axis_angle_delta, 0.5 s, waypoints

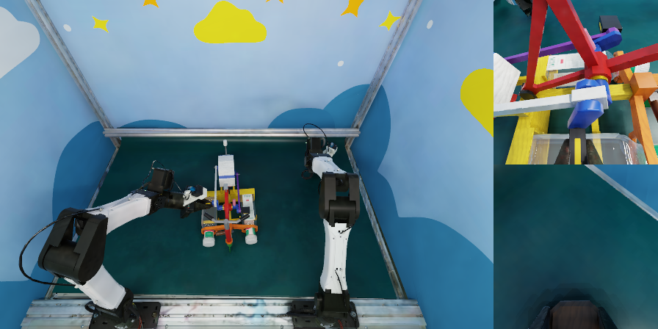R 561 -418 20, 44 -51 -74, -72 -69 5, 37. L 327 76 108, 13 -86 -49, -99 -8 -13, 11. Camera -99 -61 871, 63 -1 -78, -1 -100 0

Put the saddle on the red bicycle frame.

right position: 0.6 7.0 6.1; rotation: -0.06 -0.30 0.95 7.2; gripper: 2.6
left position: 0.0 0.0 0.0; gripper: 0.0
